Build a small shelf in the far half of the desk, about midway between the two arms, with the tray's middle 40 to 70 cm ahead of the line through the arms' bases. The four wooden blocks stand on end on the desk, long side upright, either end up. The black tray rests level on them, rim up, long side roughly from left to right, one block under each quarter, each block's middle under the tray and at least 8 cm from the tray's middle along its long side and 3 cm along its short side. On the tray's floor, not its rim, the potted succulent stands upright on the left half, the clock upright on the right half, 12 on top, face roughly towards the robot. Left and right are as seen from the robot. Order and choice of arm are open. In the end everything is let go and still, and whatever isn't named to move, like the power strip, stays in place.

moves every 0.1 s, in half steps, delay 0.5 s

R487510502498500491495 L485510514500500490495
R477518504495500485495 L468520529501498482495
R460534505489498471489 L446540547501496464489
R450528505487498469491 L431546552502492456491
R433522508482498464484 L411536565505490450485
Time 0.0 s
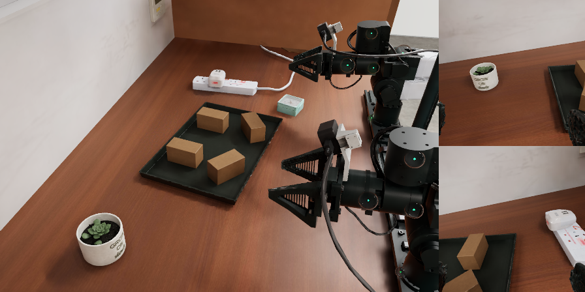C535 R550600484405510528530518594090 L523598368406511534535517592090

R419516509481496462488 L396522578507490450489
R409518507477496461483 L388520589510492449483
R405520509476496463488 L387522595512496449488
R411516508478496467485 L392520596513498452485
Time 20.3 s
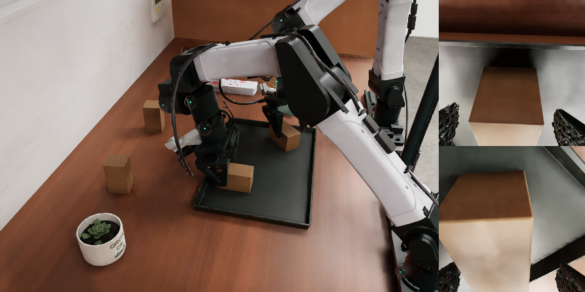C535 R547633448512596474591500542070 L506636412530595490527502596069

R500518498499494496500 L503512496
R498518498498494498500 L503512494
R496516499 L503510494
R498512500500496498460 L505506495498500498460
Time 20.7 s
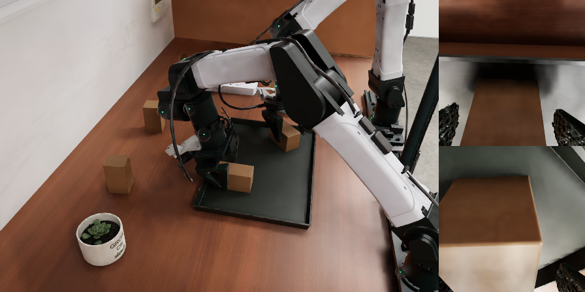C535 R547634448512595473590501543070 L506637412531595490527501596069

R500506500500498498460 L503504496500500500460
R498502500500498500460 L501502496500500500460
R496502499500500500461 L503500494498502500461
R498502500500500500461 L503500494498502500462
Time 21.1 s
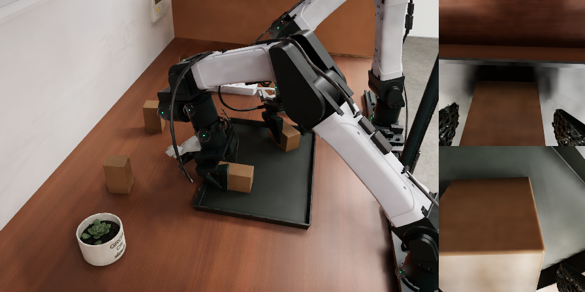C535 R547636448514595472590500544070 L506638412531595490527501596069

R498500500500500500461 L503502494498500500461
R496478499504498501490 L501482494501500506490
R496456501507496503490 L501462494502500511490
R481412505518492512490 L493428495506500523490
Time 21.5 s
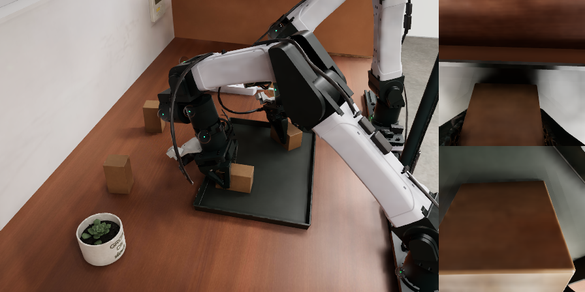C535 R548636448514595472589500545040 L507638412531594490527501596040

R466376506526486523490 L484392497509500536490
R434366514541476542490 L468372498516500558490
R416372525553470553490 L454368495519500573490
R408408536561466556490 L450394486518498577490
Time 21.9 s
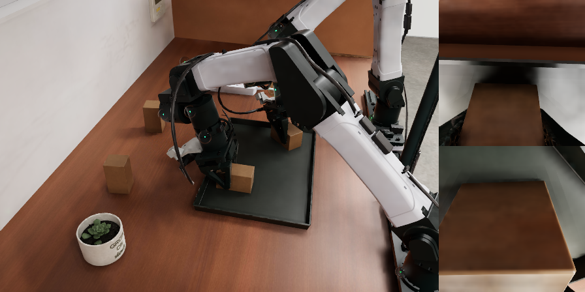C535 R549635448517595472589497545040 L507638412531595491527501596040

R408434544565464555490 L452424475514496576490
R403454549566464559490 L451454468511494573490
R397462548565464563490 L454466465509494571490
R403468551564464563490 L450468464509494571490
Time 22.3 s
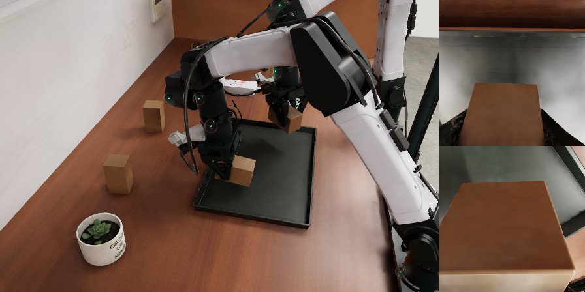C535 R542619447509599488584499555040 L504627412510600499529498596040

R420480556565466557490 L450466462509496573490
R426476557565466557490 L449464460509496573490
R429470554562466558490 L449466458509494573490
R432470550560468558490 L449472458507494569490
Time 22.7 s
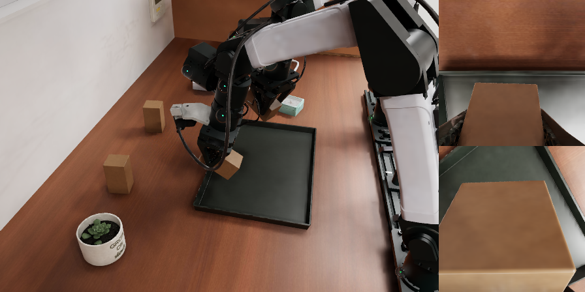C535 R525615450478597514571506570040 L496623411470595512528497596040

R436476549556468557490 L450478454506492566490
R446498549552472548490 L455490459503492558490
R456534549550476536490 L462516462499492549490
R477576534542482516490 L476548465493492529490
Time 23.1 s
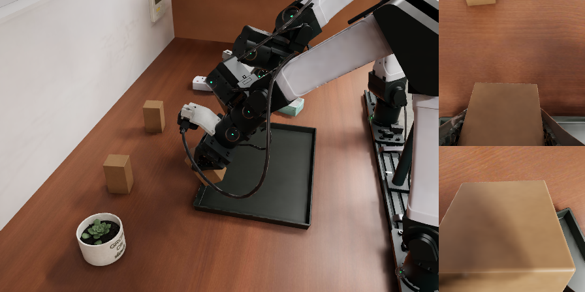C535 R507618455442576528554510584040 L488623410435573523530496595040

R490590519532484504490 L481556470492492519490
R499570504519488497490 L486540479493494513490
R502548500511494496490 L487524483495494507490
R502528500 L490520486495494503490
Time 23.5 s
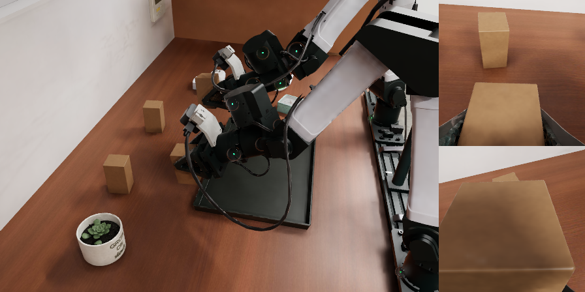C535 R492614461412538530536512592040 L480620407413540528529496596040

R502522500 L493528484496494501490
R502512500 L493528484496494499490
L495530483495494495490
R502490500 L497530483493494493490
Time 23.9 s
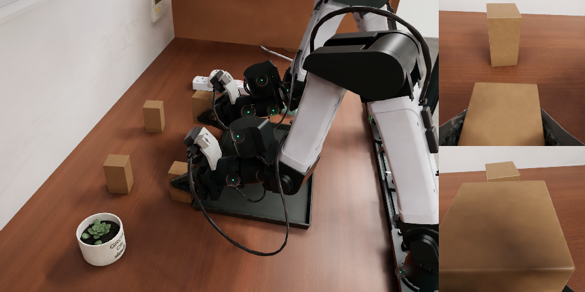C535 R491628463410533528530500595040 L478628405410533528529500596040

R500488500 L497530483493494493490
R500488500 L497530483493494493490
R502490502 L497528483493494493490
R502492502 L497530483493494493490
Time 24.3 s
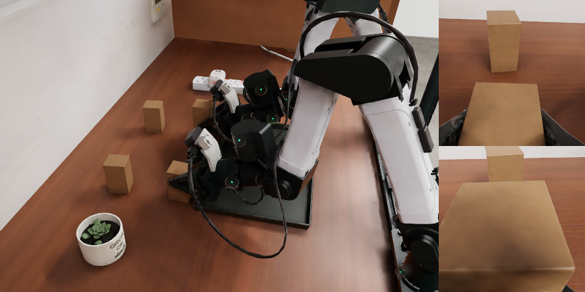C535 R491632463410534528530499596040 L478628405409529528529500596040

R502492502 L497530483493494493490
R500492500 L497530483493494493490
R500490500 L497528483493494493490
R500490502 L497528483493494493490
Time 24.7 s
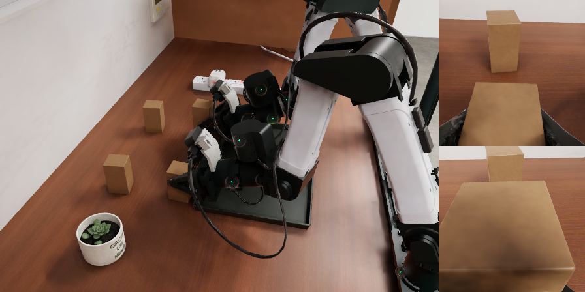C535 R491632463410533528530499596040 L478628405409529528529500596040

R500490502 L497528483493494493490
R498490502 L497528483493494493490
R498490502 L497528483493494493490
R498490500 L497530483493494493490
R498490500 L497528483493494493490
R498492502 L497528483493494493490
L497528483493494493490
L497530483493494493490
L497528483493494493490
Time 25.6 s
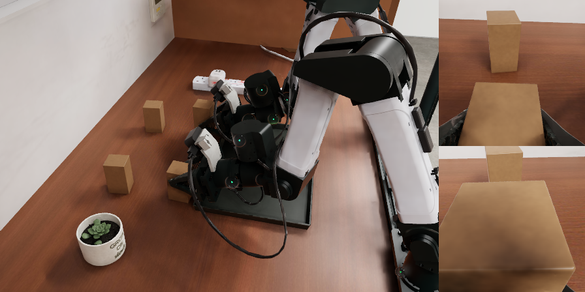C535 R491632463410533528530499596040 L478628405408529528529500596040

L497528483493494493490
R500510500 L497528483493494493490
R500518500 L497528483493494493490
R500520500 L497526485493494493490
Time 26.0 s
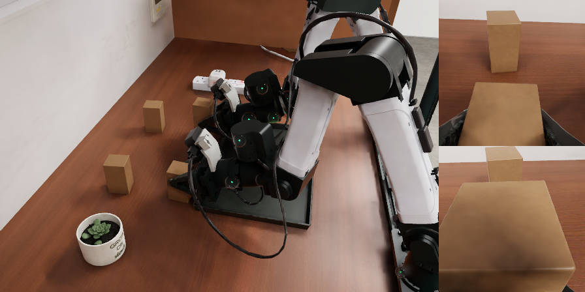C535 R491631463410533528530499596040 L478628405408529528529500596040

R502528500 L497526485495494493490
R504532501501500494490 L497526485495494493490
R504532501501500494490 L497526485495494493490
R504534501501500492490 L497526485493494493490
R506536501501500492490 L497526485493494493490
R504530501501500492490 L497526485495494493490
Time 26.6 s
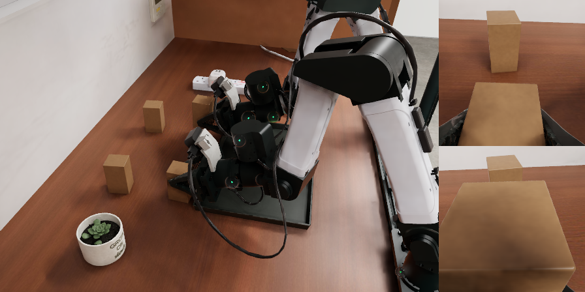C535 R490629463409530528530501595040 L478628405408529528529500596040

R502518500 L497526483495494493490
R500506500 L497526485495494493490
L497526485493494493490
L497526483493494493490
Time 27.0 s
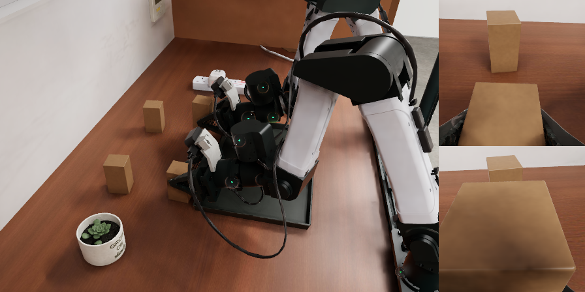C535 R491631463409531528530500595040 L478628405408529528529500596040

R500502500500500500514 L498514491497496495514
R500498500500500500507 L500504498500498498508
R500498500500500500521 L498504498498498498522
R500498500500500500513 L496484499503498505513
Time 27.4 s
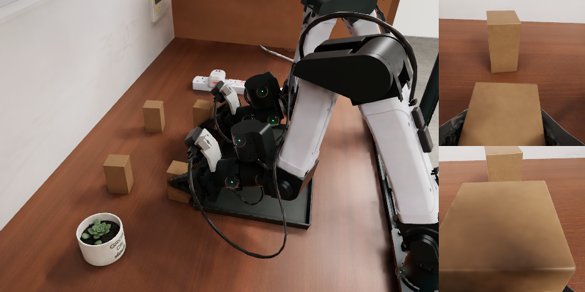C535 R491633463410532528530500595040 L478628405408529528529500596040

R500498500500500500508 L494480501503498505508
L494480501503498505500
L494480501503498505500
L494480501503498505500
R511478496498500500509 L505462497504498503508
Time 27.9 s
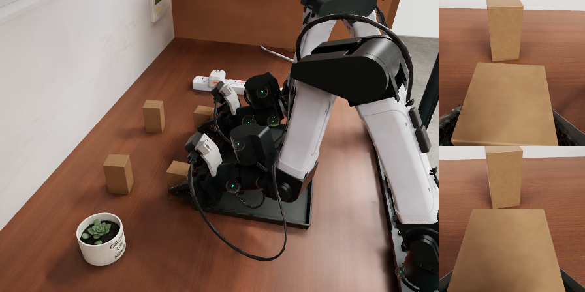C535 R491633463410532528530499595061 L478632405410533527529501596061

R520458493498500498509 L515444495504498503508
R548422493491500496500 L540414483505498495500
R571396491485500495500 L557390476508498489500
R606412501471496482486 L583412461512498470487
R628444512460494472486 L600446454515498454487
R635484517452490464483 L605486452516500446483
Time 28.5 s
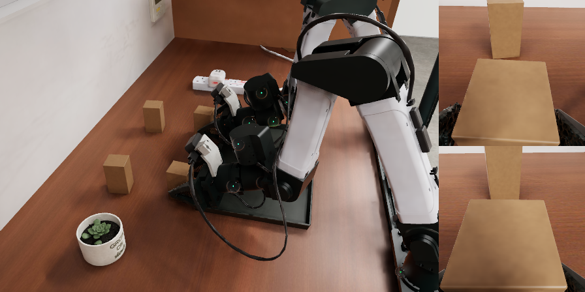C535 R493634463412537529530497595070 L480632404410536526529502596069

R625504517450488464490 L597504459520502447489
R605514505453486469488 L578510466521502453488
R591514495456482473492 L570512476520504457493
R566512486463482481493 L553506490518506467493
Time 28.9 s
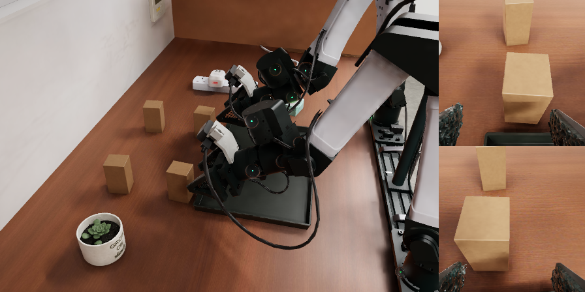C535 R507624465418551527530497595060 L491623396418552523528502596060

R550510483470482486500 L542500496517506475500
R528506479481482494500 L522492504514504488500
R514502478488484498500 L508486510513504496500
R508500481494488501500 L504488509510502500500
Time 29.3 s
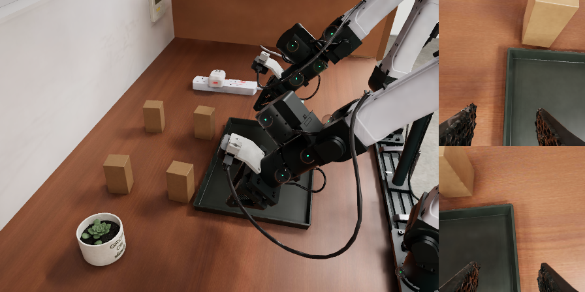C535 R529625472434573515532509594042 L508626386438575523525492596042

R507502485496490501500 L501488506508500500500
R506500489496492501500 L501488504506500501500
R506500489496492501500 L501488504
R506500491498494502500 L499490504
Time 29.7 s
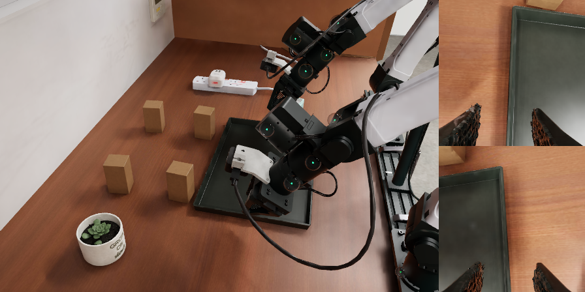C535 R537626472440580503530519594037 L514628384449582527525484595037

R505502495 L500496502
R503502496
hold
hold
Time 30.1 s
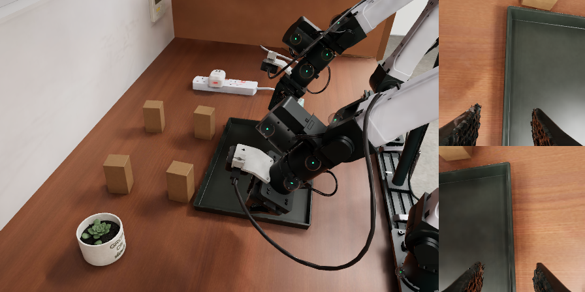C535 R537626471440580500527520594037 L514627385449581529526482595037

hold
R500526498497496493500 L508524512497506493500
R499550494496490487500 L514548521496510487500
R501566494494488477500 L512566514494510478500
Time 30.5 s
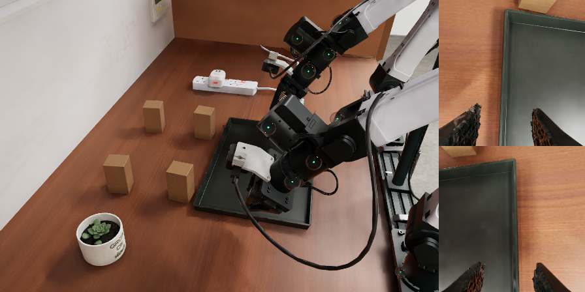C535 R538626470440580498526521594037 L514626385449581530526481595037

R505570495493490470500 L507570505493508472500
R499548496494492477500 L501552504494508477500
R488526498495494485500 L493530507497508485500
R477502502497496495500 L483508513499508496500
R477496502 L486502512500506500500
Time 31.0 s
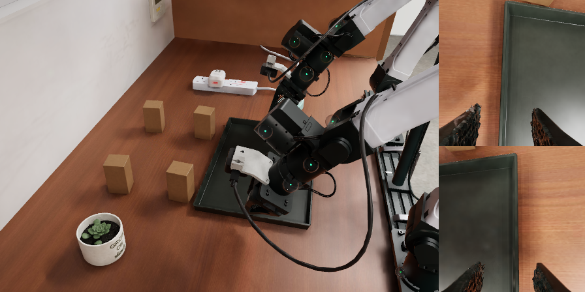C535 R538632470445583495524521595037 L515632385455584529526481595037

R482496501 L490502508
R484496501 L491502506
R483496503 L491502506
R483496503 L491502506
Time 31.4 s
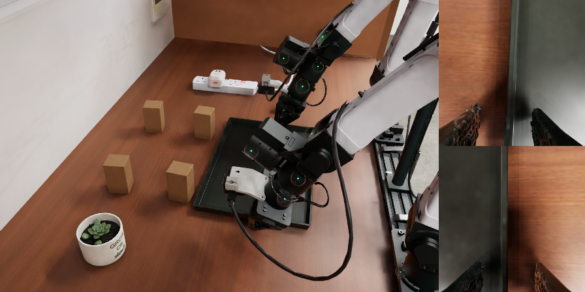C535 R540640469456589491523521595037 L517640385466590527525480595037

R487496502 L493502505
R492498500 L495502503
R494498501500500502463 L498502502500502500464
R496498501500500502463 L498502502500502500464
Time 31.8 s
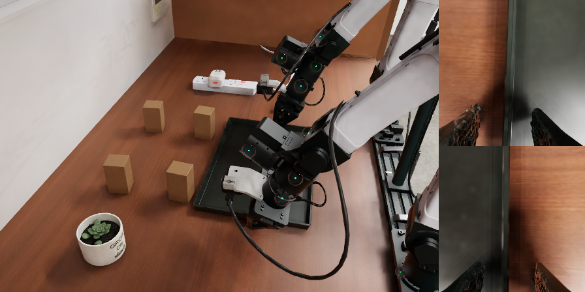C535 R540640469456589491523521595037 L517640385466590528525480595037

R496496501500500502487 L498498502500502502487
R496496501504500503495 L498500500497502504495
R495496503504500503495 L498500500497502504495
R497496504504500503495 L498500498495502503495
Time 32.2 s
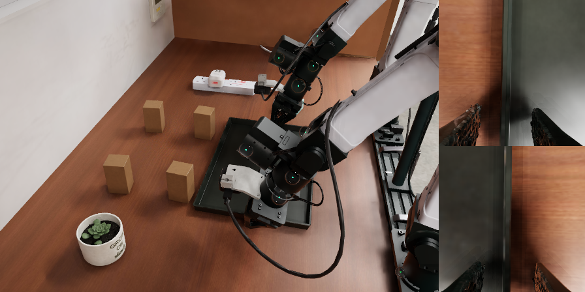C535 R539640469456589490523521595025 L516640386467590528526480594025

R500476502 L501480496
R504454503 L503458494
R506414501 L507418495
R502382502504500509495 L503384494498500510495
R485350505507500518495 L486350499501500516495
R476336508508500520495 L478336500500500520495
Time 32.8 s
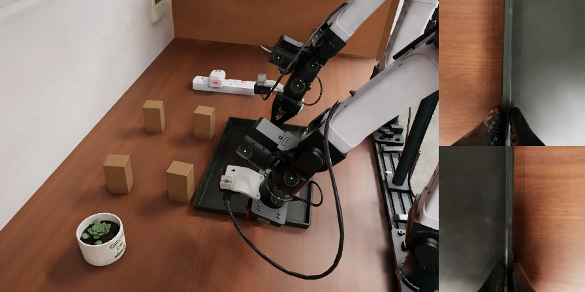C535 R539640469456589489523523595006 L516640386468590529526479594006

R442352514509498518495 L446352506501500518495
R411374518507498516495 L417374509499498516495
R378420522508496514495 L385420515497498514495
R365464524505496507495 L375462517497500507495
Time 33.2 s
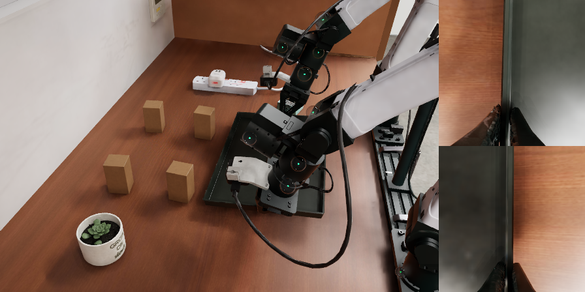C535 R544627468463592487525523594006 L521627385474592528525478594006

R363490523504496503495 L371490516
R359494522503496505495 L369492516497500506495
R357486524504496509495 L364484517496500509495
R355482524504496509495 L363478517496500509495
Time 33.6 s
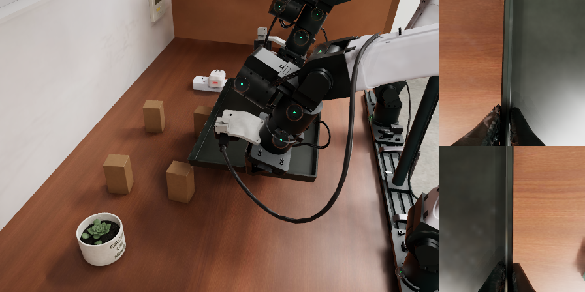C535 R532607470457590489524523594006 L510607388468590530525478594006

R359486524504496509495 L369484516496500509495
R365492524505496507495 L375492515497500507495
R391508518505496507495 L398508511497500507495
R412518516505498507495 L417518509497502507495
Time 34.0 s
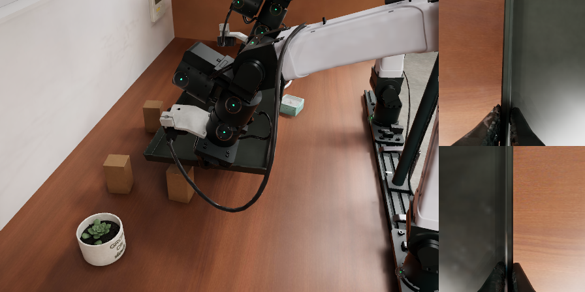C535 R509609474459590488523523595006 L488609391470591529524478595006

R447524510503498505495 L451524503497502506495
R466522510505498507495 L469522500497502507495
R480514507505498507495 L482514499497502507495
R487514506505498507495 L490512498497502507495
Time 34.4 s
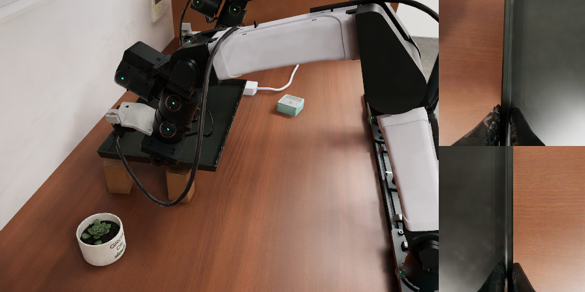C535 R487611478458590488522523595006 L467611394468590529523478595006

R497526504 L499526496
R504538501 L505536493
R508532501 L510532492494502499495
R508522501 L510522492494502499495
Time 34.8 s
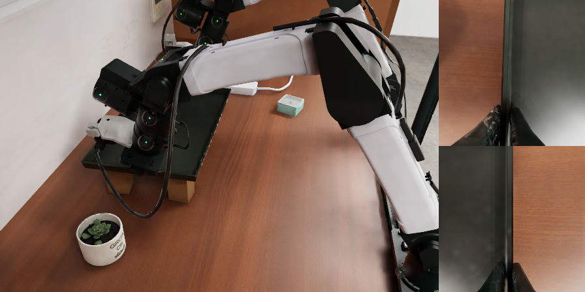C535 R481616479457590488521523595006 L461617395467590529523478595006

R506512501 L505510493
R504508501 L503508493
R504508501 L503508493494502501495
R504508501 L503508493
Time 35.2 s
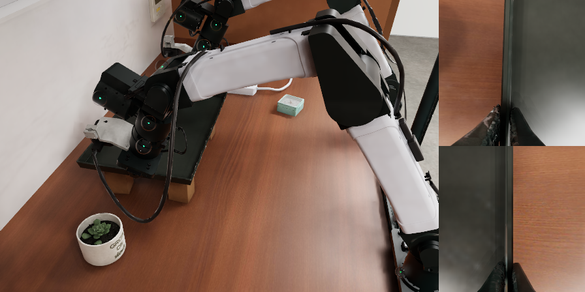C535 R480619479455589488521523595006 L460619396465589529523478595006

R504508503 L503508493
R504506503 L503506493
R504504503 L503506493
R504502503 L503506493
